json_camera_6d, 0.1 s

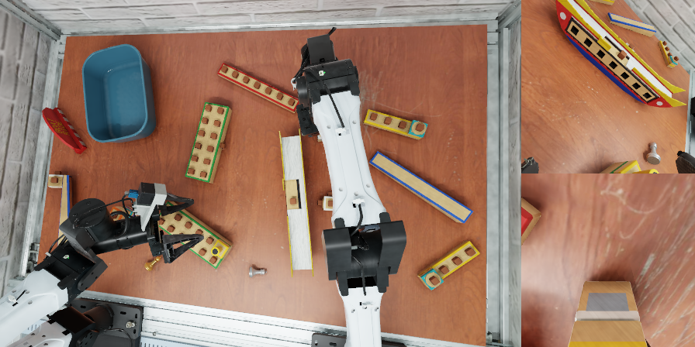R 142 -111 667, 18 10 98, 97 -21 -15, 31. L -144 97 610, 94 -18 30, 34 64 -69, 93. Camera 696, -17 -10 -98
{"right": {"position": [0.142, -0.111, 0.667], "rotation": [-0.194, -0.973, 0.129, 0.965, -0.212, -0.153], "gripper": 0.031}, "left": {"position": [-0.144, 0.097, 0.610], "rotation": [0.071, -0.746, -0.662, 0.339, 0.642, -0.687], "gripper": 0.093}}

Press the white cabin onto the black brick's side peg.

{"right": {"position": [0.139, -0.111, 0.660], "rotation": [-0.185, -0.974, 0.128, 0.968, -0.203, -0.145], "gripper": 0.000}, "left": {"position": [-0.144, 0.097, 0.610], "rotation": [0.070, -0.746, -0.662, 0.340, 0.642, -0.688], "gripper": 0.093}}
